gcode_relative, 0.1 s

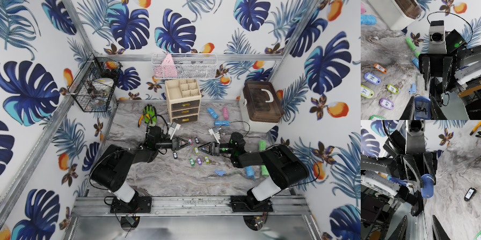R 238 -51 175, 2 100 -5, 57 -5 -82, 32. L 269 18 179, 9 -99 -14, -62 -16 77, 20. Camera -131 62 892, 62 -1 -79, -1 -100 0

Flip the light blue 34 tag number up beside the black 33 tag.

T1 G91 G1 X-3.4 Y-8.7 Z-3.1 A-3.4 B3.8 C-5.4 S32.3
T2 G91 G1 X3.5 Y2.0 Z-9.3 A5.9 B2.0 C3.6 S13.4
